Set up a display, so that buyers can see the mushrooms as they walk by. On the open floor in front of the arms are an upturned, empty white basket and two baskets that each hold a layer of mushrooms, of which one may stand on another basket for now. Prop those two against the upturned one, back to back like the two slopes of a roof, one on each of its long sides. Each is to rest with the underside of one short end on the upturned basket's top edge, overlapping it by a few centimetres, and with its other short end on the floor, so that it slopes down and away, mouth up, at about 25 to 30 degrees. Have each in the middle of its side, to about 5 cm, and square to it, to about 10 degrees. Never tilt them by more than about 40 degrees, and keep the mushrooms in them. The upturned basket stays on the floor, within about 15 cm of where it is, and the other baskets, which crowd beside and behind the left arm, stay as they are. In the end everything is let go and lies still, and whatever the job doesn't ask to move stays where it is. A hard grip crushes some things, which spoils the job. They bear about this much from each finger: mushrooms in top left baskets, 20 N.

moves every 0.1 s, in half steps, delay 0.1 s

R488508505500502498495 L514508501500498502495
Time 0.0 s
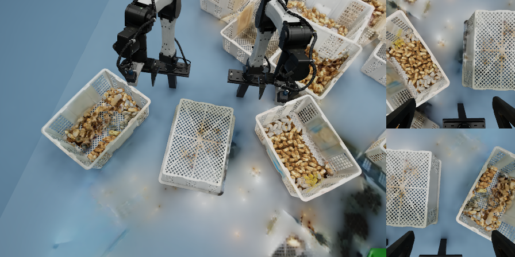C570 R452703371492588454401497511094 L582704354495590458402503518094

R473516511500504496495 L526514503502496502495
R455528518498504494491 L548528504502494506491
R443532519494504494493 L560534505500494508493
R453524514492498494500 L550528502498498510500
R455518510488496495494 L544524500494502510494
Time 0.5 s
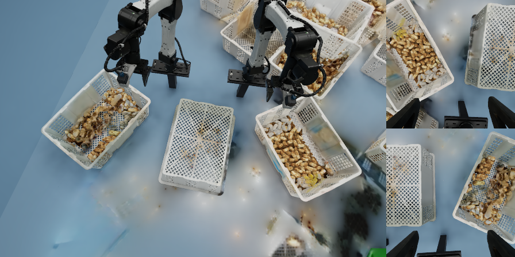C570 R443710375492591459402500520083 L591710355497592462400501510084

R452518508486496495494 L546522498491502512494
R443528509486498493500 L554532499493500512500
R439532509488498493494 L558534497493500512494
R440534507488496493494 L558538495495502512494
R438538505488496491500 L560542493497500514500
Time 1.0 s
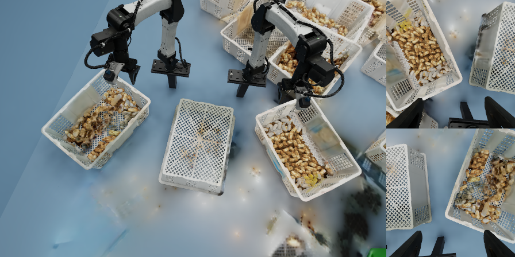C570 R431717381493590457404505526074 L604717357496592461400496503074

R436540507488496491494 L560544493497500514494
R436540507488496491494 L560544493495500514494
R436540507488496491500 L560544495495500514500
R436540509488498491494 L560544497495498514494
R435540511490498492494 L562544497495498514494
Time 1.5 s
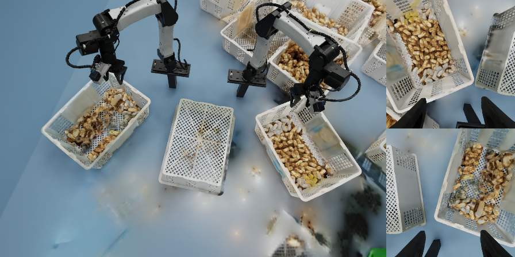C570 R416726386496590457406511532065 L620726358493593463401491495066

R437540513490500492500 L560542499497498514500
R437540513488500491500 L562542501497498516500
R433534515488500493500 L564540499495496516500
R431530515488500493500 L566532497493496512500
R427526513488502495500 L570526495492496510500
